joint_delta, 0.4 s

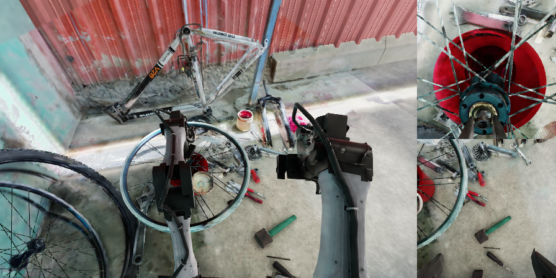R joints -14 78 99 -84 -6 -10, 279 -180 423, 48 0 -87, -3 -100 -1, 92. L joints 9 126 116 -66 4 30, 480 195 225, 24 -1 -97, -35 -93 -8, 17. Camera -64 49 924, 68 4 -73, 3 -100 -3

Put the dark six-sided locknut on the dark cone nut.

L500500500502500500509
